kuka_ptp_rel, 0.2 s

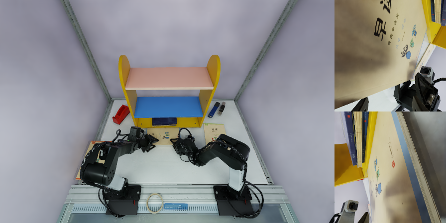R joints 49 112 34 50 5 93, 300 18 38, 64 60 -47, -35 -32 -88, 49. L joints -11 87 30 5 40 -62, 283 138 63, 32 -71 -62, 44 -47 77, 49. Camera -126 65 894, 64 -1 -77, 0 -100 1

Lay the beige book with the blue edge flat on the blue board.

R: PTP_REL {A1 0.07, A2 -0.05, A3 -0.09, A4 -0.11, A5 0.09, A6 0.27}
R: GRIP(50.5)
L: PTP_REL {A1 -1.12, A2 -0.25, A3 -4.38, A4 4.93, A5 -0.87, A6 -0.84}
L: GRIP(49.8)
